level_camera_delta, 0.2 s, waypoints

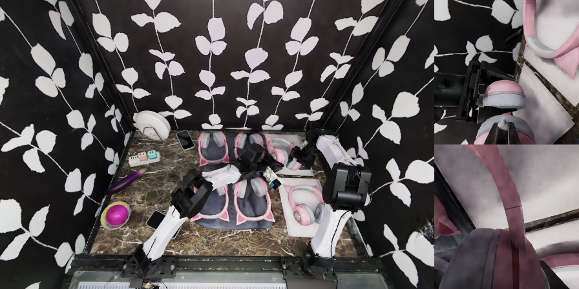R 393 787 530, -14 98 14, 87 19 -46, 57. L 302 744 488, 94 31 17, -29 95 -12, 10. Camera 897, 1 77 64, 100 -2 0

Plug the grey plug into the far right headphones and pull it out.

R498500505503501501460 L513498463496508499490
